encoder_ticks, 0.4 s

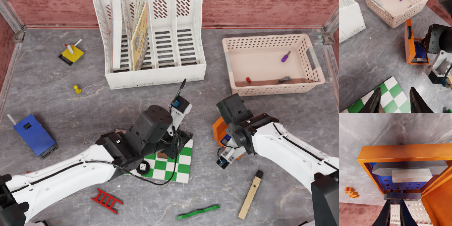R joints 26 95 54 -35 25 -114, 317 -233 45, 37 -31 -88, 67 74 2, 14. L joints -47 93 56 -4 3 -12, 290 -33 124, 46 -59 -67, -66 -73 19, 43. Camera 12 -6 847, 42 1 -91, 2 -100 -1
2341,3133,2659,1645,2336,751,14,1518,3104,2683,1999,2079,1911,43

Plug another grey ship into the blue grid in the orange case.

2343,3136,2664,1634,2350,755,0,1518,3104,2683,1999,2079,1911,45
